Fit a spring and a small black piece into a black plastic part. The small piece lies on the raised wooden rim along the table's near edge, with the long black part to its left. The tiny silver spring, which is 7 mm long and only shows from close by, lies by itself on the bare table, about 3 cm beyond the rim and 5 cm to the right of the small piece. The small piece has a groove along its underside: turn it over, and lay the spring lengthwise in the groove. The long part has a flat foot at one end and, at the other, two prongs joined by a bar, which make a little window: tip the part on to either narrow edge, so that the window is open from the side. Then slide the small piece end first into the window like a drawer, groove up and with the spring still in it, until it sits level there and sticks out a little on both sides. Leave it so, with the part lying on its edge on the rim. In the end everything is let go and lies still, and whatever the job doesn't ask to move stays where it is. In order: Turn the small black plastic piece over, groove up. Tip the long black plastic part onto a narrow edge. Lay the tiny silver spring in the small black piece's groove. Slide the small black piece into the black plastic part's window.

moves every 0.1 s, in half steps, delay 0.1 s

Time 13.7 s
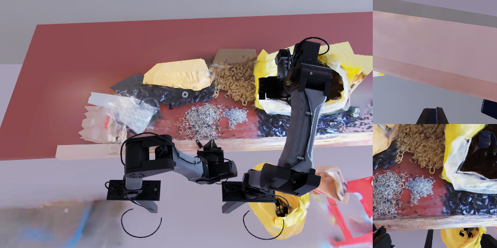C563 R572660365501588548600499501092 L527723342517543589402518510009

L491530497505500514500
L492530498505498511500
L493530497504498509500
L493528497505498507500
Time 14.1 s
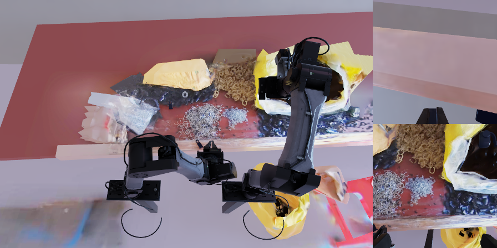C563 R572660365501588548600499501092 L527725342516544588402515510009

L495522496505498504500
L495520496505498504500
L493518497505498504500
L492518498503498505500
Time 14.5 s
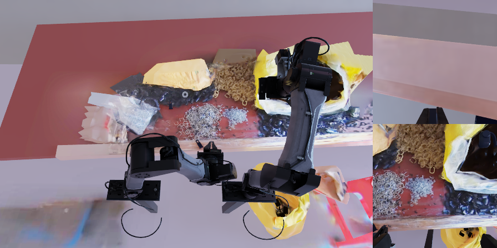C563 R572660365501588548600499501092 L527726341516544589402515510009

L493518500503498505500
L492518498503498505500
L493514500503498505500
L494508499
L496502501
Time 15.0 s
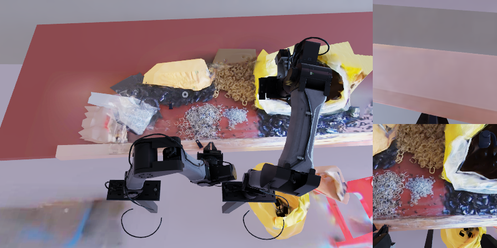C563 R572660365501588548600499501092 L526728341514543589401512510009

hold
hold
L497502499
L497504499
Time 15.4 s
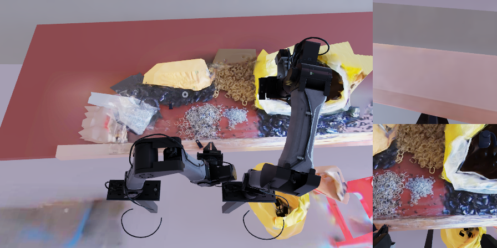C563 R572660365501588548600499501092 L526727341514542589401512510009

L497504499
L497504499
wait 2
L499502498500500500514
L499502498500500500510
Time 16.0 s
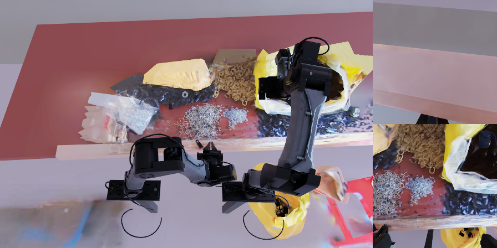C563 R572660365501588548600499501092 L526727341514542590401513510016

L499502498500500500505
L497504499
hold
hold
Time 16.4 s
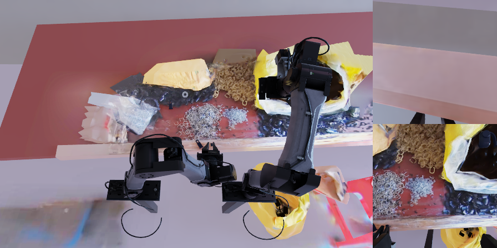C563 R572660365501588548600499501092 L526727341514542590401513509018

hold
L497496499
L499488498
L497476499
L497464499
L493448500
L490434500
L493444500
L494462499
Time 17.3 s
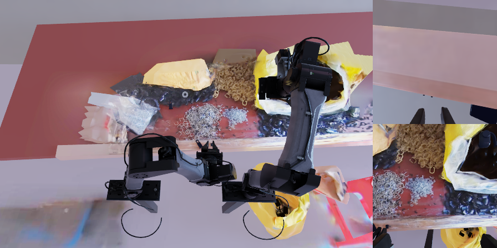C563 R572660365501588548600499501092 L525722341515541590402515509018

L496478501
L497482499
L500480500
L500480500
